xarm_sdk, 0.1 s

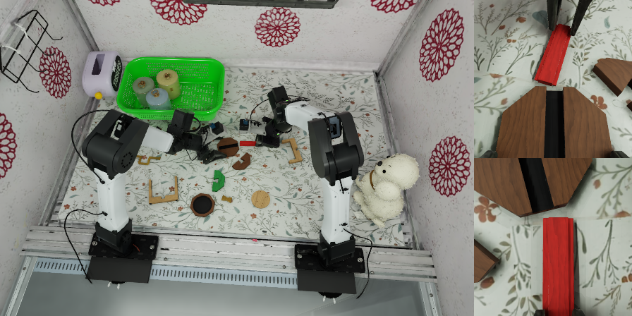R 388 -88 19, 4 45 -89, 100 0 5, 19. L 363 41 13, 21 -81 -55, -97 -26 1, 75. Camera -164 -44 912, 48 3 -88, 6 -100 0
right.set_servo_cartesian([387.7, -88.1, 19.3, 177.0, -26.5, 91.3])
right.set_gripper_position(173)
left.set_servo_cartesian([363.3, 41.3, 13.4, 178.6, -56.5, -73.8])
left.set_gripper_position(684)

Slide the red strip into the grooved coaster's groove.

right.set_servo_cartesian([389.0, -90.8, 22.3, 176.9, -27.7, 91.4])
right.set_gripper_position(118)
left.set_servo_cartesian([363.4, 41.3, 13.4, 178.6, -56.5, -73.8])
left.set_gripper_position(633)
